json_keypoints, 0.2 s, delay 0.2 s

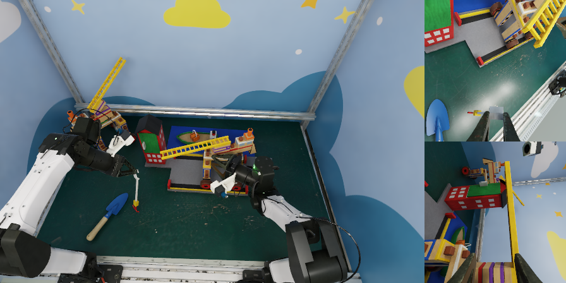R 339 -95 221, 47 88 -6, 10 2 100, 42. L 279 181 237, 19 -62 -76, -46 -74 49, 15. Camera -115 -76 901, 62 -1 -78, 3 -100 3
{"right": {"points": [282.2, -200.1, 228.9, 336.0, -95.4, 190.3, 342.0, -94.1, 251.8]}, "left": {"points": [256.2, 255.2, 328.0, 271.2, 167.9, 245.2, 287.2, 193.8, 228.2]}}

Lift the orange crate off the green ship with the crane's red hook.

{"right": {"points": [287.9, -197.3, 241.4, 342.7, -91.2, 207.9, 343.7, -90.4, 270.4]}, "left": {"points": [261.8, 261.0, 343.7, 287.8, 173.8, 264.8, 303.3, 185.3, 259.7]}}
